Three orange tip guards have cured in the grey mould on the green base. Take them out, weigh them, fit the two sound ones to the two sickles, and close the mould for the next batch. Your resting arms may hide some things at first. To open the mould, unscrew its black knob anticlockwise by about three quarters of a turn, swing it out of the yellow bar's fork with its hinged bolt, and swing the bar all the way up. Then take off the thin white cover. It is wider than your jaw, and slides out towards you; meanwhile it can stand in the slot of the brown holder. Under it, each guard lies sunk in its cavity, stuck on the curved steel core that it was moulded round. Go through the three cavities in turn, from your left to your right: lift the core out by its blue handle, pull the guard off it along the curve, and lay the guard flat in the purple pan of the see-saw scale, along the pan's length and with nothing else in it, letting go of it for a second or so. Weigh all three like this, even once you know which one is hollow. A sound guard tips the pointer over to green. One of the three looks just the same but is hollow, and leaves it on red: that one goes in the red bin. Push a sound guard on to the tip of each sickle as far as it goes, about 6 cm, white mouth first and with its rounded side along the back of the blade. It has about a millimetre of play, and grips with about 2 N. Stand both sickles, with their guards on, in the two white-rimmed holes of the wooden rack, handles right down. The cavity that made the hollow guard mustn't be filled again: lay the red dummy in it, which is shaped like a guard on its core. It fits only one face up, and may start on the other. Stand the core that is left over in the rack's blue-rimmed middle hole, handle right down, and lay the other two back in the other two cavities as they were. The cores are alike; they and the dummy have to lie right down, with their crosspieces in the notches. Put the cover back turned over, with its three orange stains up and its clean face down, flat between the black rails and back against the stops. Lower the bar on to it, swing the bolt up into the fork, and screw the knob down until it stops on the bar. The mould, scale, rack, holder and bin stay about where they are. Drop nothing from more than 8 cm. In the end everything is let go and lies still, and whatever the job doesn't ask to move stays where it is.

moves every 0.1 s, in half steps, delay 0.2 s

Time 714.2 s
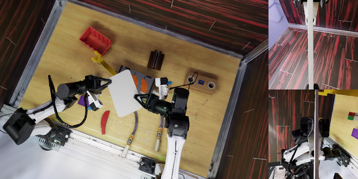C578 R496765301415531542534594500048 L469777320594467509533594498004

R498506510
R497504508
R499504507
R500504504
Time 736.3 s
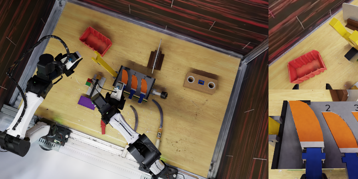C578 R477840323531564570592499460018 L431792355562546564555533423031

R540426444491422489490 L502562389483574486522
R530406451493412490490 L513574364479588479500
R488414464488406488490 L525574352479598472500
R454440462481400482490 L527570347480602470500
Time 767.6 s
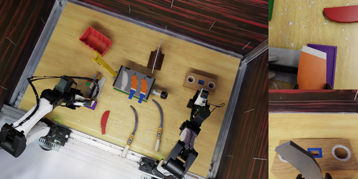C578 R581836321528537588595500469028 L429845311552585502474518405031

R501488502507498497490
R501492502
R500496500
R500498500
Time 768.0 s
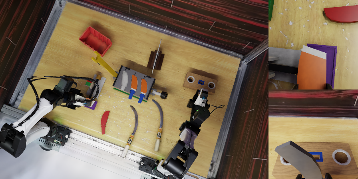C578 R581834321528533590596499471028 L429845311552585502474518405031

hold
hold
hold
R510502526493502503490
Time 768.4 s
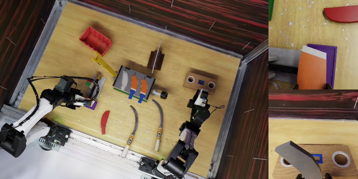C578 R581834321528532591596499471028 L429845311552585502474518405031

R520500554486502504490
R524498557486502504490
R523496560486502504490
R513506549485502505490
R512514550483502506490
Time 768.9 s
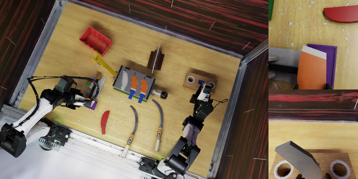C578 R585833328528535590596499470028 L429845311552585502474518405031

R508512538486502504490
R504518529488502503490
R503520521492502502490
R503520521494502501490
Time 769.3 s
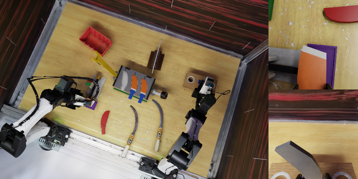C578 R587834334527540588596500470028 L429845311552585502474518405031

R501514522
R503502521
R502498519
R501498517
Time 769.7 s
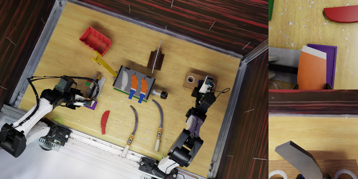C578 R588839335527544586595501470028 L429845311552585502474518405031

R501502517
R501496517
R500492515
R500492513
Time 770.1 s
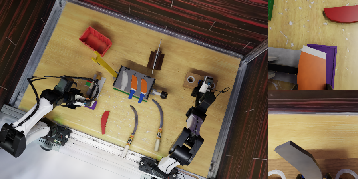C578 R588841336527544586595501470028 L429845311552585502474518405031

R498492514
R498492514
R500492513
R499492512
